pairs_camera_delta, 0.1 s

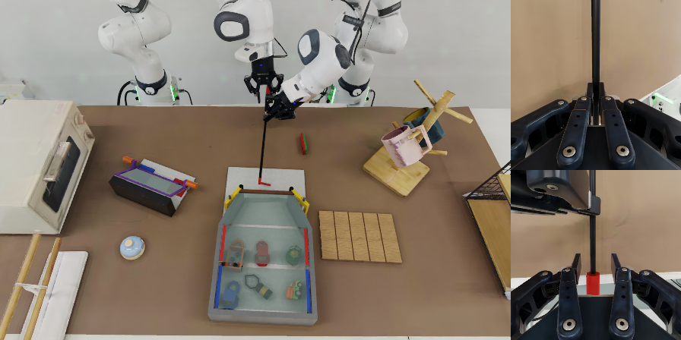R 37 -253 1168, 10 75 65, -99 0 15, 40. L 41 -184 1141, -59 38 71, -80 -41 -45, 8. Camera 886, 1 -58 -82

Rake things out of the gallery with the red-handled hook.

R: position x=+4 y=+9 z=+12 rotation rx=+0.3 ry=+0.6 rz=-0.9 grip=-1 | L: position x=+0 y=+0 z=+0 rotation rx=+0.1 ry=+0.0 rz=-0.1 grip=-8
